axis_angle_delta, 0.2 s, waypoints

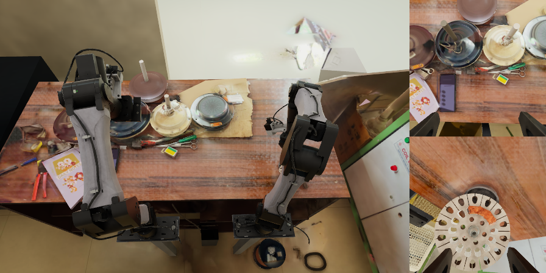R 241 -329 118, -35 -16 -92, 73 -67 -16, 66. L 273 244 322, 49 1 -87, 1 -100 0, 92. Camera -165 12 898, 52 -2 -86, -3 -100 0

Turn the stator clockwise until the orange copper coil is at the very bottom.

right position: 0.7 0.6 2.8; rotation: 0.45 -0.89 0.08 8.9; gripper: 7.0
left position: 0.0 0.0 0.0
